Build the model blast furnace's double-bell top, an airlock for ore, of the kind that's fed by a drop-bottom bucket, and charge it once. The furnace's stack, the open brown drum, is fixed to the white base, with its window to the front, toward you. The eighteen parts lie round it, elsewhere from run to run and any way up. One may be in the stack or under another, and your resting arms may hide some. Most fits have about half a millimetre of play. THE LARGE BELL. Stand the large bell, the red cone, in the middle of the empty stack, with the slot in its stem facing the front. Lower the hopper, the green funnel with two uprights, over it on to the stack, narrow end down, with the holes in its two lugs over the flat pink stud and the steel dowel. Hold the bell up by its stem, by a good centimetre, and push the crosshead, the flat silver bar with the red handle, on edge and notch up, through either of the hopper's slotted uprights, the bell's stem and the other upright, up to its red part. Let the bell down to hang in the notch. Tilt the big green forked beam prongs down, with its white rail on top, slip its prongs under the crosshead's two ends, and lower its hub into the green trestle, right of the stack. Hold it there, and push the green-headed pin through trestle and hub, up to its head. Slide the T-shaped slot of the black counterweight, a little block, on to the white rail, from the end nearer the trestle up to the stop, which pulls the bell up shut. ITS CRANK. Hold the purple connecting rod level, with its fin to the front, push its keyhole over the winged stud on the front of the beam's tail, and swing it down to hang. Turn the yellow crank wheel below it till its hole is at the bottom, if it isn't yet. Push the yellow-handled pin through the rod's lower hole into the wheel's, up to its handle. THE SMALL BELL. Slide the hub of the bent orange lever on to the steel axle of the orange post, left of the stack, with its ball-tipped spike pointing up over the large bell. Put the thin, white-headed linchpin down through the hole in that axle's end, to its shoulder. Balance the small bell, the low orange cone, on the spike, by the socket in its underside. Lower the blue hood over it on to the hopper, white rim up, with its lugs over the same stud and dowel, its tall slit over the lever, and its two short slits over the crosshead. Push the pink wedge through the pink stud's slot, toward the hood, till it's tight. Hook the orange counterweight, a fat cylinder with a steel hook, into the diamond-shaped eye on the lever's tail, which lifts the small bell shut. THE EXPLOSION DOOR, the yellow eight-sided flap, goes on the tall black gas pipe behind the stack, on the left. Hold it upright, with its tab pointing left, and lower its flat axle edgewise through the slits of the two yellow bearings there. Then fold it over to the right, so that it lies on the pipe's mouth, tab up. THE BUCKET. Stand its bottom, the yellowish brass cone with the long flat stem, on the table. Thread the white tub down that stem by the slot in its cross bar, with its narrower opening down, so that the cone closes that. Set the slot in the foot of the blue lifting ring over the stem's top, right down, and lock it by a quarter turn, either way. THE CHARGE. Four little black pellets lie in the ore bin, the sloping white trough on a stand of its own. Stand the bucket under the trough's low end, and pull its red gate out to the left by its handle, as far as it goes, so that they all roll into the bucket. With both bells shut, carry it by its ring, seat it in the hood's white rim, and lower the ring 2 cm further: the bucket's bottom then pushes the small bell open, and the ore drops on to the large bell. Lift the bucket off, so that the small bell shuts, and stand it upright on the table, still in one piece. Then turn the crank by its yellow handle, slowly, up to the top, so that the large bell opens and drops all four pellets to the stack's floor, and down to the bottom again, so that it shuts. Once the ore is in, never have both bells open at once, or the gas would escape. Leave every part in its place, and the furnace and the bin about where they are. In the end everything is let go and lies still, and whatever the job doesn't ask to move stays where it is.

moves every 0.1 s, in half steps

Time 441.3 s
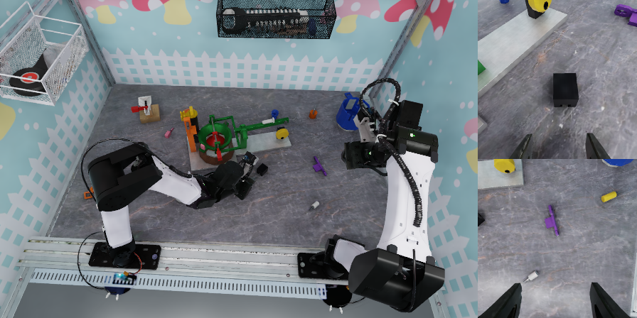C557 R575659355495585552600500509059 L511706368557555560572500431044

R506500494 L521484517506500492500
R506500494 L519482515506500494500
R506500494 L517482511506500494500
R506500492 L517482511506500494500
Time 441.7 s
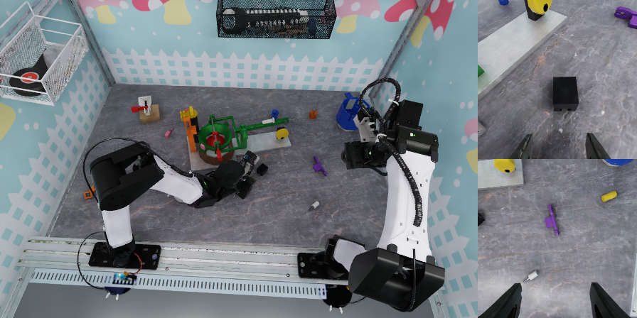C557 R575659355495585552600500509059 L511706369558555560572500431044

R506500494 L515484509506500494500
R504500494 L515484509506500494500
R504500496 L515484509506500494500
R504500496 L515484509506500494500
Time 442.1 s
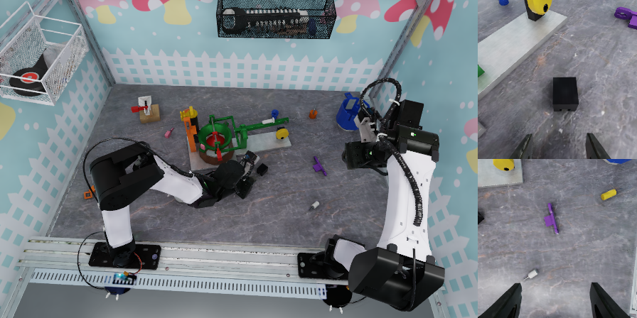C557 R576659355495586551600500508059 L511706369558555561572500431044

R504500498 L515484509506500494500
R504500498 L513486509506500496500
L508490508
L504494504
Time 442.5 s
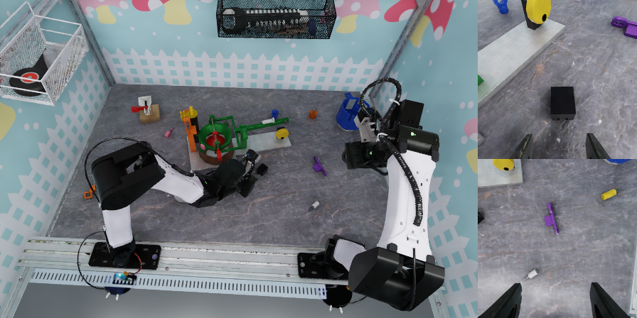C557 R576659355495586551600500508059 L513704370559552561572500431044

R502500498
hold
hold
hold
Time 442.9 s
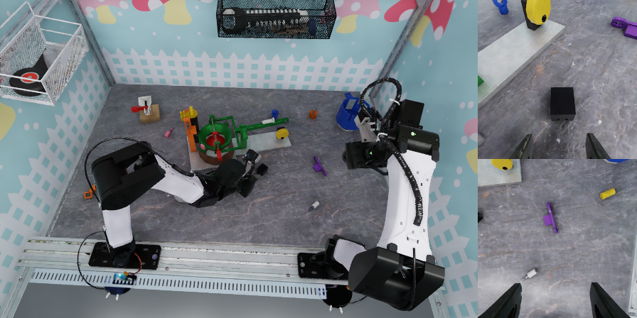C557 R576659355496586551600500508059 L513704370559552561572500431044

hold
L515512513
L527522520
L531526522
L523522523
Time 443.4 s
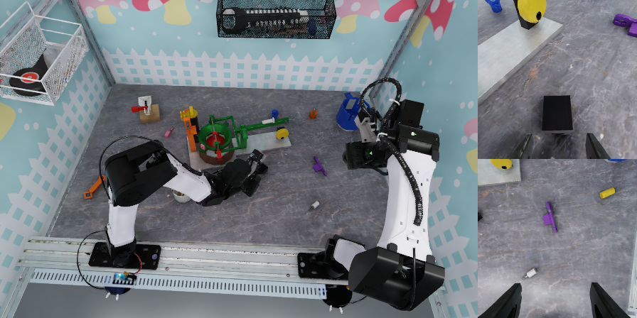C557 R576659355496586551600500508059 L518708372559553561572500431044

L517514521
L515510521
L511508515
L509508512
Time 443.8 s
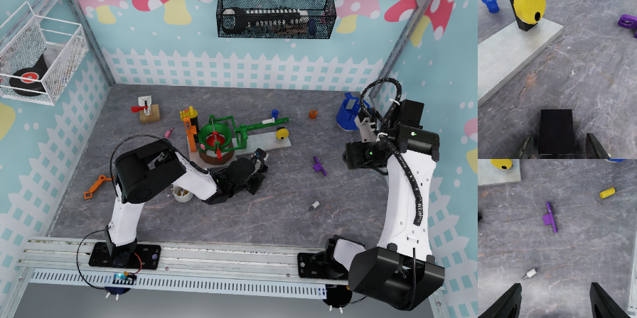C557 R576659355496586551600500508059 L520710375559552562573501431044

L509508512
L509508512
L509512512
L507510510
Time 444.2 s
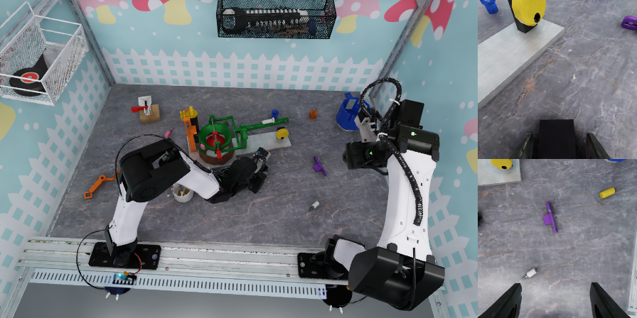C557 R576659355496586551600500508059 L522711377558552563573501431044

L504508506
L502504502
hold
hold
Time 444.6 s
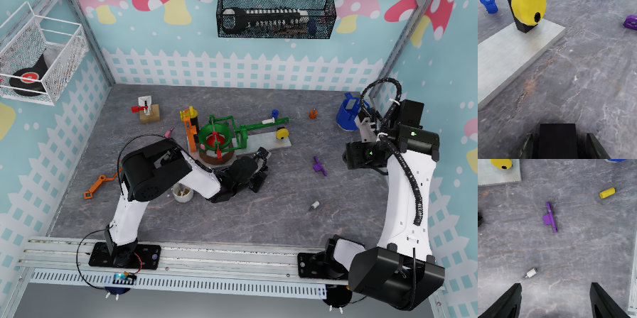C557 R576659355496586551600500508059 L522712377558552563573501432044

L500502500500502498460
L500502500500502498460
L500504500498502498475
L500504498498502500474
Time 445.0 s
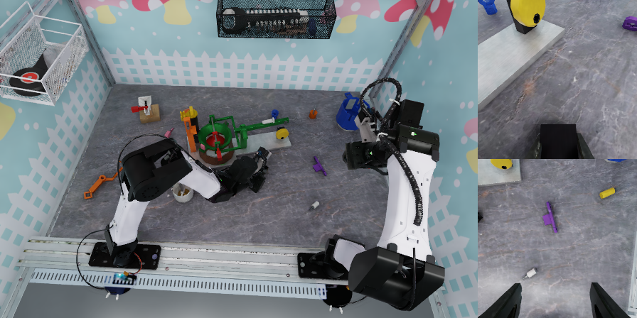C557 R576659355496586551600500508059 L522711378559551563573501431026

L498504498498502500474
hold
hold
hold
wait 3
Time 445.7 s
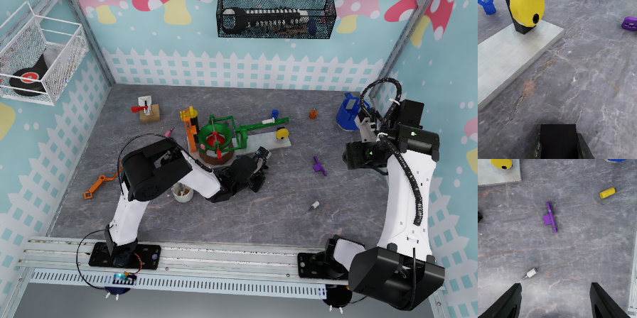C557 R576659355496586551600500508059 L522711378559551562572500431026

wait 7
L498482500
L498460500
L498426500
L500394500
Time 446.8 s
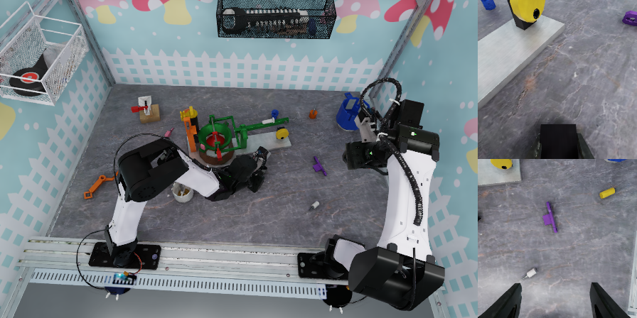C557 R576659355496586551600500508059 L521710377557555560572501431026

L506356504504500494490
L515328509507498490490
L517358509507498490490
L512362507506498492490
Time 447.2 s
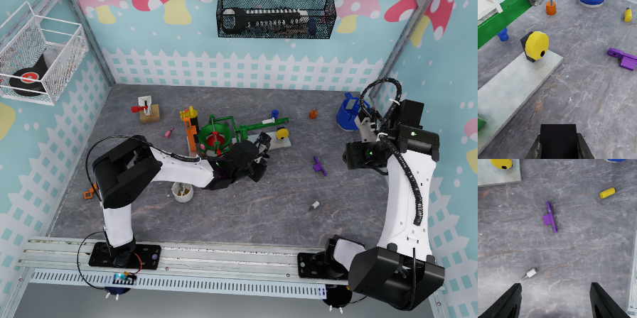C557 R576659355496586551600500508059 L522692377559553561572500430026

L506368502
L501360514502506498490
L500342528504514494490
L495358546506528492490
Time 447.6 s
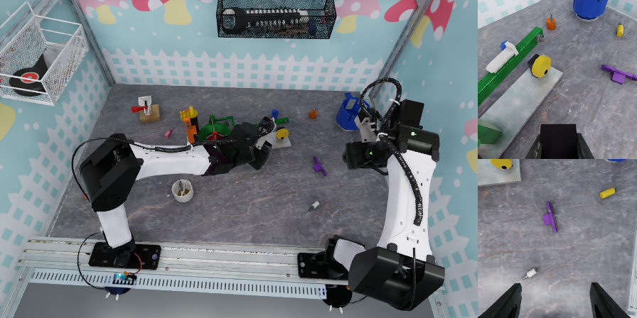C557 R576659355496586551600500508059 L522678381560555558570500428026

L491386553504538496490
L493416552502548498490
L501428548502556500490
L509438546502560498490
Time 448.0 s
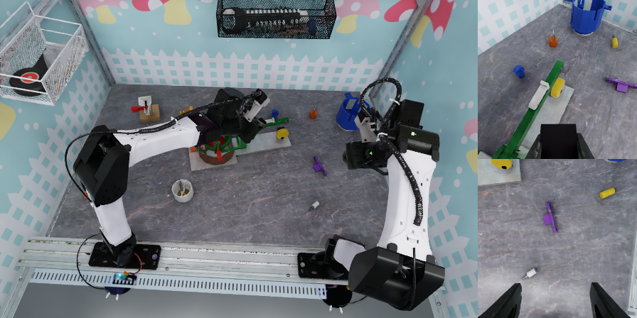C557 R576659355496586551600500508059 L517667394568555548558499418026

L510450541502564500490
L508460538500564500490
L508460536500566500490
L507484520500556498490
